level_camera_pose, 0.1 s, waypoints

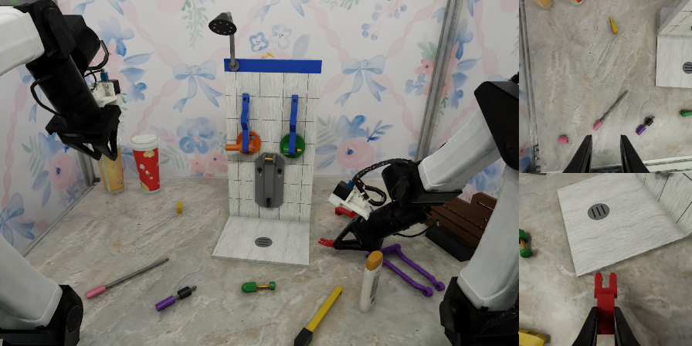R 182 428 601, -70 66 27, 46 11 88, 15. L -285 206 564, 4 89 46, 100 0 -9, 25. Camera 484, 0 40 92, 100 -1 0
R546607400430566527546511588015 L429551391504589546600500491025

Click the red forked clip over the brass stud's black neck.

R540596403419548534555539574000 L429551391503589546600501491025
